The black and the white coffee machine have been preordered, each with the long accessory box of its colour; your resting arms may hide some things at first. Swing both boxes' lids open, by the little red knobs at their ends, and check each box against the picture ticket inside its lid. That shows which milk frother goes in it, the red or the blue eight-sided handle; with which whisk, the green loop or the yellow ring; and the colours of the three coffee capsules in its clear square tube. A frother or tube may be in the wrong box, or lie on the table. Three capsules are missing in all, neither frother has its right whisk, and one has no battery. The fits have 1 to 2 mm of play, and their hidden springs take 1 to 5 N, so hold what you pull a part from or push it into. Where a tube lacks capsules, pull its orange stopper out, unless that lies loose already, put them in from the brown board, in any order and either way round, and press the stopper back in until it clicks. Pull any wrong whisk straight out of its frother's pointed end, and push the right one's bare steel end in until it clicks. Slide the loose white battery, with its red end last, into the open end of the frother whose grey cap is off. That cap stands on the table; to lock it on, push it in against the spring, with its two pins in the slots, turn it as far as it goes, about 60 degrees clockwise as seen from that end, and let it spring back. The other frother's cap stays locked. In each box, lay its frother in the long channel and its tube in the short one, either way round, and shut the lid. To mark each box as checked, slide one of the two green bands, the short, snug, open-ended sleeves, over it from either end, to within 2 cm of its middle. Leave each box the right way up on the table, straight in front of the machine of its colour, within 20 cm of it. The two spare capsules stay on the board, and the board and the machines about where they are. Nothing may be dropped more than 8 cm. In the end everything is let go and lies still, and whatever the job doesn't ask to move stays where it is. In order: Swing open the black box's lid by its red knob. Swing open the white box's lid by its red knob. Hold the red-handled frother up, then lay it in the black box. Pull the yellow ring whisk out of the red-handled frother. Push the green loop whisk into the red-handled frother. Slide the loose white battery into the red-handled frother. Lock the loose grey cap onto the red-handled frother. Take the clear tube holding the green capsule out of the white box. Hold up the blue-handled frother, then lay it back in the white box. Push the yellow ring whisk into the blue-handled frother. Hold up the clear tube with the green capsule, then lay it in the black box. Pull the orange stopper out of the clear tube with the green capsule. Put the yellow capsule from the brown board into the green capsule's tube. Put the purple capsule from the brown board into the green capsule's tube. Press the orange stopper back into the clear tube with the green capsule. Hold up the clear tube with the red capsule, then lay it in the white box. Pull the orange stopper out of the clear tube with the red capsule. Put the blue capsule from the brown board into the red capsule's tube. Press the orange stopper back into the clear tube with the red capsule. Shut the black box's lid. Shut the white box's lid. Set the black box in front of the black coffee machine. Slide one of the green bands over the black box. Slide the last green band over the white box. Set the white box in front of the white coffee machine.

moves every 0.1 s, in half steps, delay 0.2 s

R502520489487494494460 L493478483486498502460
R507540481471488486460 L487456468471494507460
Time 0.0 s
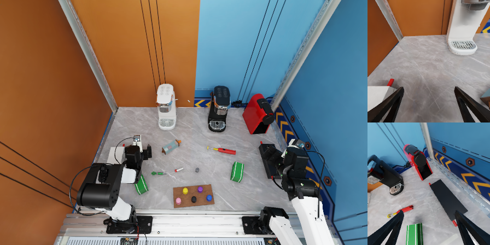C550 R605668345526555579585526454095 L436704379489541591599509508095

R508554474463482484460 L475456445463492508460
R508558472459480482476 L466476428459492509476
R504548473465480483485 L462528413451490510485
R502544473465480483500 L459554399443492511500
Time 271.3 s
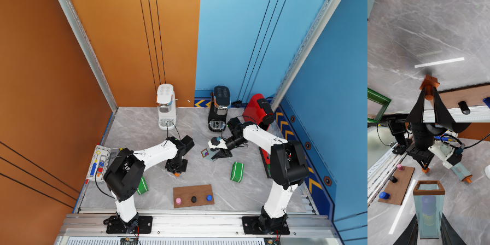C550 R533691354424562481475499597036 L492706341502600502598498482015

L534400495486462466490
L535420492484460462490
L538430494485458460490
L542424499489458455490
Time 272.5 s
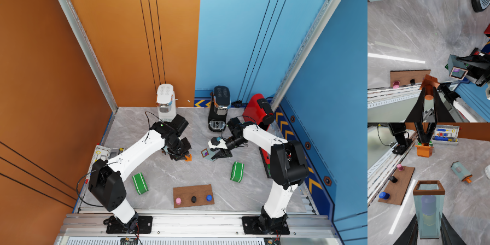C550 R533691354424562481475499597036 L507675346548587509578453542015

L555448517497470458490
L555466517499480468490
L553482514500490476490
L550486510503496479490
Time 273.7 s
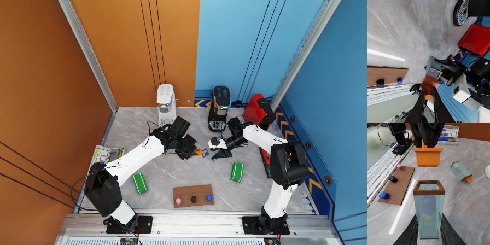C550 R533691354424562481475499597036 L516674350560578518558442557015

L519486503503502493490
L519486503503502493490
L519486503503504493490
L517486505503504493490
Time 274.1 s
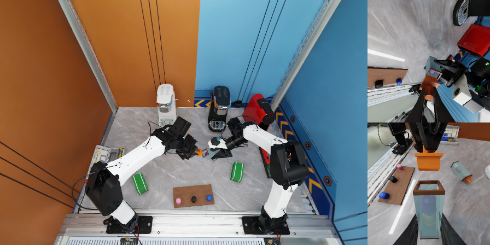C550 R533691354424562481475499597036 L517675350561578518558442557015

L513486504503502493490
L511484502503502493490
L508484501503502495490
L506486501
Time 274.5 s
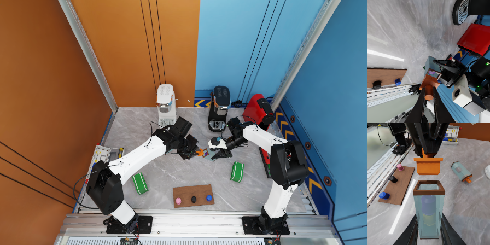C550 R533691354424562481475499597036 L519675351562577518557440556015

L502490500
L500496498
hold
hold
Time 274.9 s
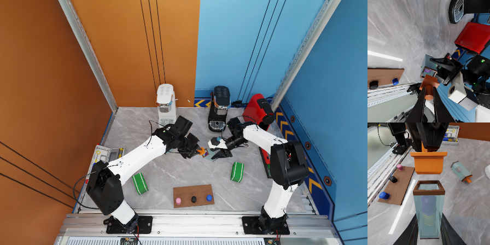C550 R533691354424562481475499597036 L520673351563575518557439555015

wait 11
L502506500
L506512501498498502490
L509514503
L509518505499498504490
L510522511499496504490
L510524513499496504490
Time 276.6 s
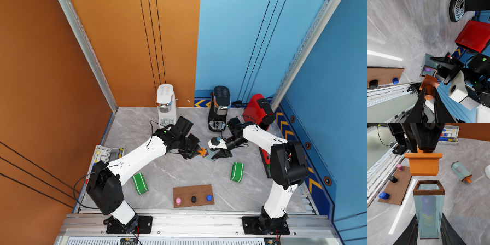C550 R533691354424562481475499597036 L520673350563575517557439555015

L510526515499496504490
L508522515
L506518515
L506514515
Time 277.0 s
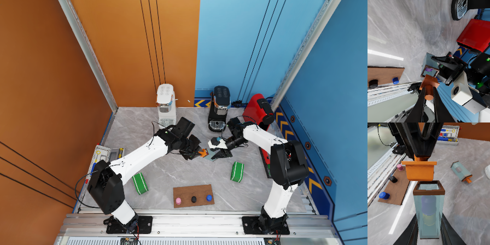C550 R533691354424562481475499597036 L521674349563576516558440555015

L505514515
L504514514
L505514515
L504512512
L504508510
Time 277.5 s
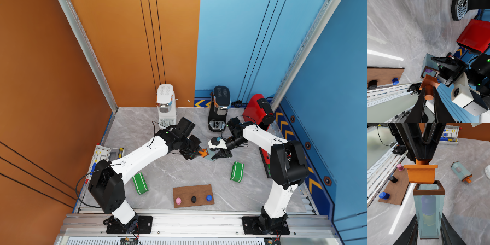C550 R533691354424562481475499597036 L522675350562576517558441556015

L501500506
hold
hold
hold
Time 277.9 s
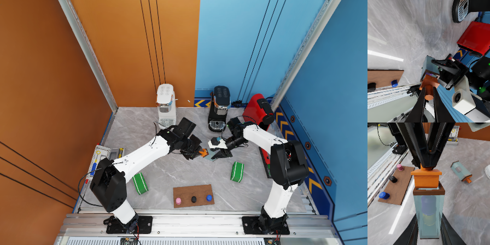C550 R533691354424562481475499597036 L522676351562577518558441556015

hold
L500502500498498500490
L502502502498496498490
L503504504
L505508503
L507512503
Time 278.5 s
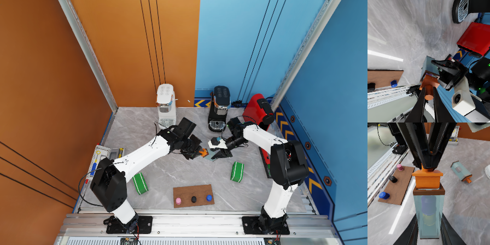C550 R533691354424562481475499597036 L522676352562577518557441557015

L508514501
L510516500
L512516502
L512516502
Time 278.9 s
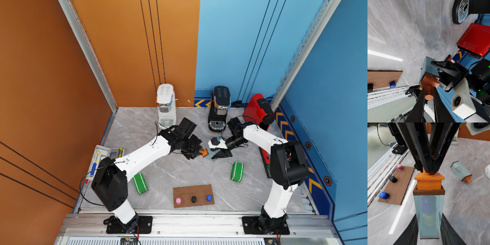C550 R533691354424562481475499597036 L523678352562577518557441558015

L514520502
L510520500
R495498497 L508518499
R493496497 L508516497
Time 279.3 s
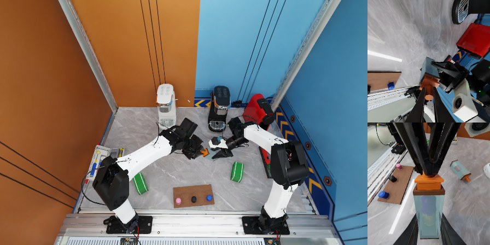C550 R534692354425563482476499597036 L524678353562576519556441558015

R493496497 L508516497
R495496497 L508514497
R495496497 L508514497
R495496497 L506514497
R495496497 L504510497
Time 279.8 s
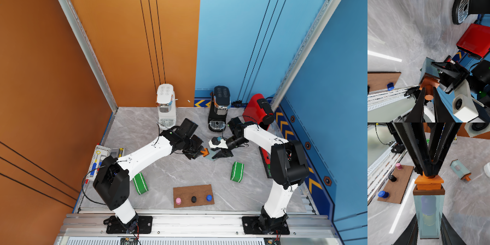C550 R534692354425563482476499597036 L525679353562576519556440558015

R496494499
R496494499
R496494499
R496494499 L500502498500500500532
R496494499 L498502500500500500532
R498496500 L498500498500500500526
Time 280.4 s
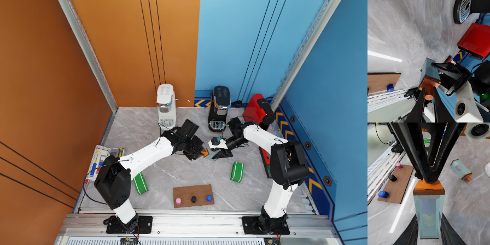C550 R534692354425563481475499597036 L525680353562576519556440557033

R501494504 L493504495
R501494504 L493504495
R501494504 L493504495
R501494504 L493504495
R501494504 L493504495
R501496504 L478486491
R500496502 L464470488
R523474502498508498490 L452462492501508506500
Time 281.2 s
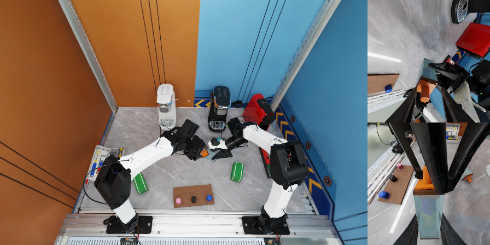C550 R533692354425563481475499597036 L526680353562576519556440557046

R549460504498514488490 L445452499507518507500
R556460505499516484490 L450458502507518507500
R574472506498526478490 L457468511511526508500
R584496505495536470490 L462486506510534513500
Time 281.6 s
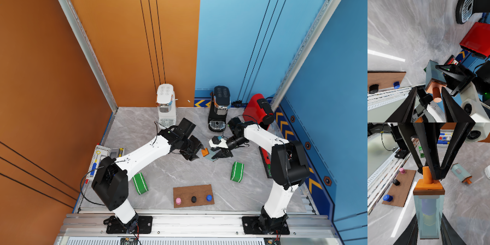C550 R535687353422560482479502598036 L520678353560578517560442555047

R593520499488542463490 L468488515514542512500
R601540496485546458490 L474494525516546512500
R604546502484548454490 L474500525514548512500
R606548505486548452490 L473500523514548512500
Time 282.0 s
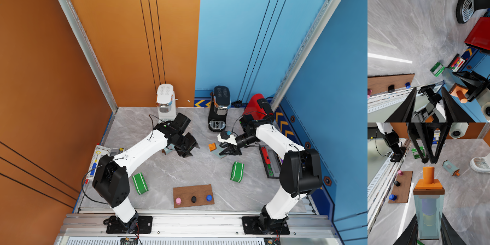C550 R545682354423563494497507600036 L513679355554583510573447543047

R606544507486550452490 L471498523516548510500
R610546507486550452490 L471498523516548510500
R612546504486550452490 L471498523516548510500
R614546504486550452490 L472498525516548512500
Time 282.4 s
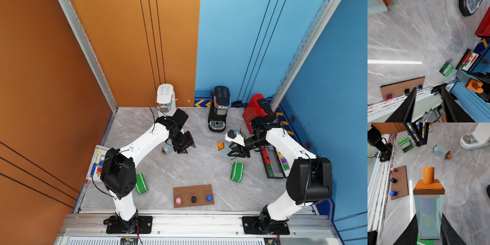C550 R558684354432573506525515596036 L508683358548588502585453522047

R614544504486550452490 L470500525516546512500
R616542504486552452490 L466502528516546514500
R618540501484552450490 L464504528517546516500
R620540501484552450490 L462506530517546516500
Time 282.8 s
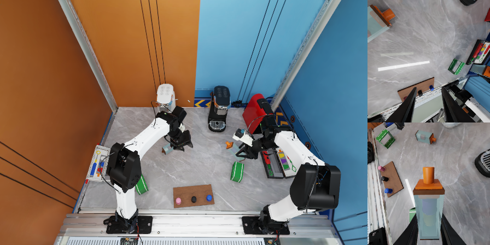C550 R571685354444582515549518586036 L504686362542591497591458500047

R619540499484552450490 L462506530517546516500
R621538497482552450490 L460506531517544516500
R623536494482552450490 L461506533517544518500
R627534494482552450490 L461506533517544518500
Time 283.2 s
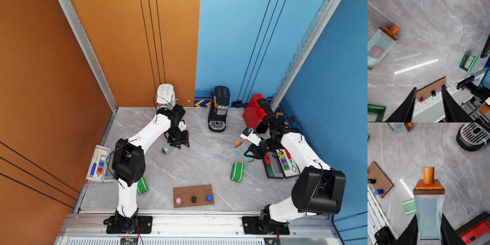C550 R581687355457588519567517572036 L500689365535593494592464481047

R629530493482554448490 L459506533515544518500
R629528495482554448490 L459508533515544518500
R629524495482554448490 L457508533515544518500
R632522499482554448490 L459508533515544518500
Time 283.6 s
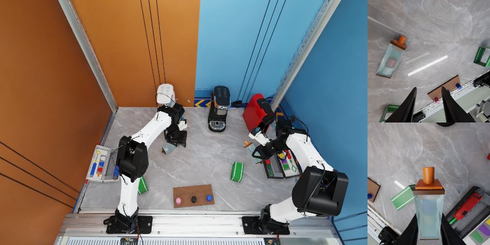C550 R595690354474595520586513550036 L495693369524597493587475459047

R635520498480554449490 L459508535515544518500
R635520496479554447490 L459508537515544518500
R636520492477554447490 L459508537515544518500
R636518490477554447490 L457508537515544518500
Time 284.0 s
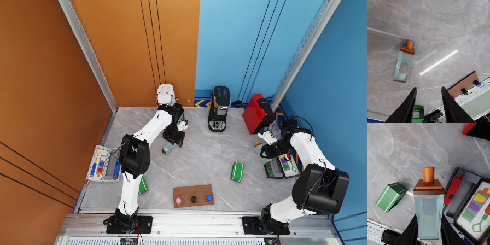C550 R606692355488598518595506530036 L490696372516599494580484442047

R632524491480550449490 L458512539515542516500
R624528488480546451490 L462514539514538514500
R605526487482536454490 L469512535512530510500
R586524492487524459490 L475520532509522507500
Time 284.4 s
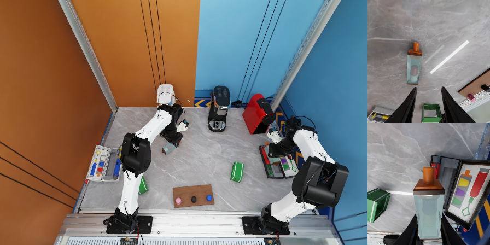C550 R617695355502600509600497507036 L485699375507600496568492427047

R570520497492514463490 L480526528507514505500
R562518496493508467490 L482528525507510503500
R558522493491506469490 L484524525507508503500
R555528487489506471490 L488518524506506501500
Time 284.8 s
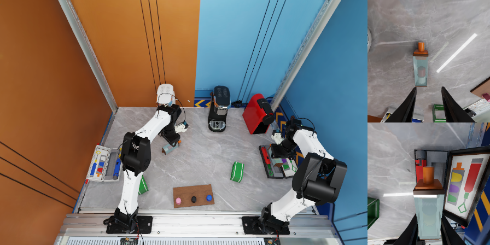C550 R621698356507599508600493499036 L481703377503600498561496421047

R552530484487506472490 L490516526506504501500
R552528484487506472490 L489516522506504501500
R552528484489504471490 L487518520504504501500
R552526484489504471490 L489514520
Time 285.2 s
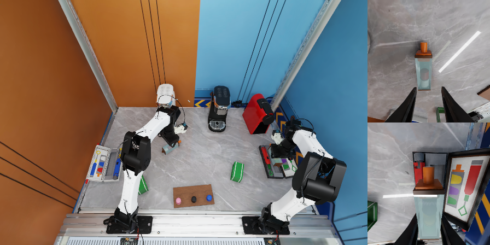C550 R621699356507599508600493498036 L480705378503600499559498419047

R552522484489504471490 L491508520
R552516485489504471490 L493504517
R552514485489504471490 L494500515
R552514484487504472490 L496498513
